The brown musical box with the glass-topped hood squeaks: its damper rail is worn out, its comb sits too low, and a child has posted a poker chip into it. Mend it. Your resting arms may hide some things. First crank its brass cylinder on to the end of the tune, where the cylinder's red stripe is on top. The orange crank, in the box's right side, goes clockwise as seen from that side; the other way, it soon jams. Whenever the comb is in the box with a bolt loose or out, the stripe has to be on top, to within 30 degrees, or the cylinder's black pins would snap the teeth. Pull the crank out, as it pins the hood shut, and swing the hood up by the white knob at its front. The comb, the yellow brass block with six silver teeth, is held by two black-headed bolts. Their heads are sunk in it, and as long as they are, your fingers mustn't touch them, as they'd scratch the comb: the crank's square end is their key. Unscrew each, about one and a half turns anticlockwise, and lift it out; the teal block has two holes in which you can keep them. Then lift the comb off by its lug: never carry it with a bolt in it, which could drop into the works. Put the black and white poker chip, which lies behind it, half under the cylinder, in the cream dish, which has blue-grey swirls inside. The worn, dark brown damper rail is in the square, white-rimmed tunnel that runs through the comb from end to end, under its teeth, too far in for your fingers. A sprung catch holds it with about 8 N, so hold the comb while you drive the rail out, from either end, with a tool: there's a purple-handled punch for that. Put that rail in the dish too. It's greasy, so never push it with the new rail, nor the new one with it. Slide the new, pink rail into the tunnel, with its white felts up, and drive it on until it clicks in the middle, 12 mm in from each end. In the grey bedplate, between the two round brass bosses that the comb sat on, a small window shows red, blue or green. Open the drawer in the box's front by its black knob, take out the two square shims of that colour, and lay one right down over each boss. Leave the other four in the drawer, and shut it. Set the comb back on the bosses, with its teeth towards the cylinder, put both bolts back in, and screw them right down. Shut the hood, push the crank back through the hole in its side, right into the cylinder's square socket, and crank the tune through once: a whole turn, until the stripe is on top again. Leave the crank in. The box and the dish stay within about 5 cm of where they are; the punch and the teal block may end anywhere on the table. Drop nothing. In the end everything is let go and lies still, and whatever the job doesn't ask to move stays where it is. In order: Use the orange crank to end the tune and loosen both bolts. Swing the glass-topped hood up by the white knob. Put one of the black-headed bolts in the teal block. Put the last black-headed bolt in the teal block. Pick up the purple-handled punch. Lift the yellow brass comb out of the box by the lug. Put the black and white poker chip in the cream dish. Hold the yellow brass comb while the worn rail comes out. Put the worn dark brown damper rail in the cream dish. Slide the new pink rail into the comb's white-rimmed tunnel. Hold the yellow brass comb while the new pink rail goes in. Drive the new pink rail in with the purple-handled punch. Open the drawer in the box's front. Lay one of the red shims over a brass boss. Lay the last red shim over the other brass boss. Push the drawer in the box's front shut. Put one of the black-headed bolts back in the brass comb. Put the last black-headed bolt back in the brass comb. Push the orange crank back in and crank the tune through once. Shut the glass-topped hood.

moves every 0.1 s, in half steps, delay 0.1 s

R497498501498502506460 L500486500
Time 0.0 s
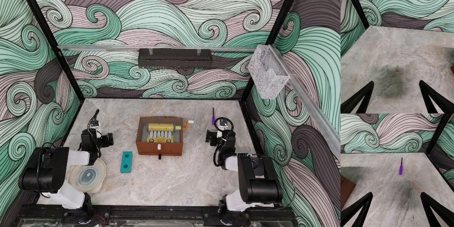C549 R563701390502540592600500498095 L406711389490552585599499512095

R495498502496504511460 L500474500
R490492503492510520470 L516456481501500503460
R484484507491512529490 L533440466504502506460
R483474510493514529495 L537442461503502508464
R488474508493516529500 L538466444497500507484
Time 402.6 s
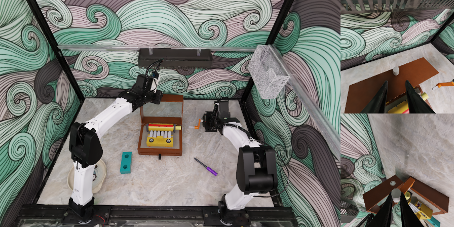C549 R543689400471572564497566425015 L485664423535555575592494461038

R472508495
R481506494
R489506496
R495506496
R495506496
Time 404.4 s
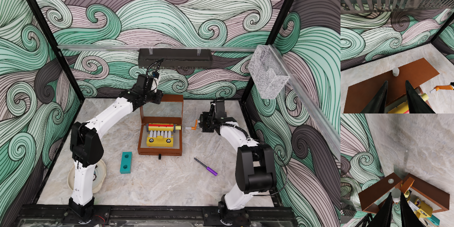C549 R540690399470573562497564423015 L486666425535556575592494461038

L509520527
L507514525
L504508521
L503502519
L503502519
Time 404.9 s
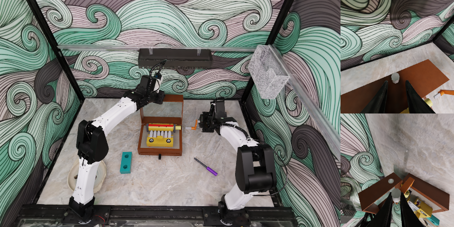C549 R540690399470573562498564423015 L488669428535557575592495461038

L503504519
L503506519
L501506513
L499504508
L498500506
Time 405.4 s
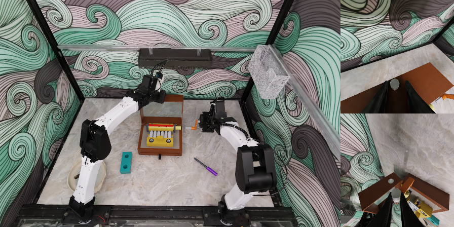C549 R540690399470573562498564423015 L489670430535556575592494461038

L496500505
L496498505
L496500505
hold
L499500502500500500495
L499500502500500500495
L499500502500500500494
L499500502500500500494
L499500502500500500494
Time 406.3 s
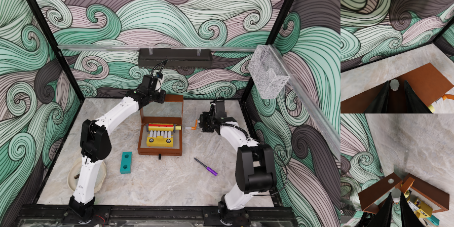C549 R540690399470573562498564423015 L489670431535556575592494461030

L499500502500500500494
L498500499500500500494
L498500499500500500494
L500500500500500500494
L501500498500500500494
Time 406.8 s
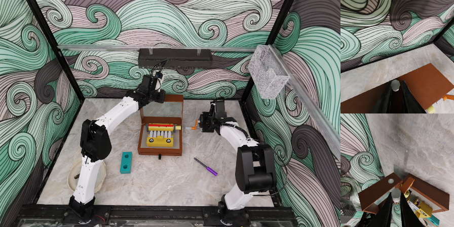C549 R540690399470573562498564423015 L489670431535556575592494462020

L503500497500500500494
L503500497500500500494
L501500498500500500495
L500500500500500500495
L499494487501500503507
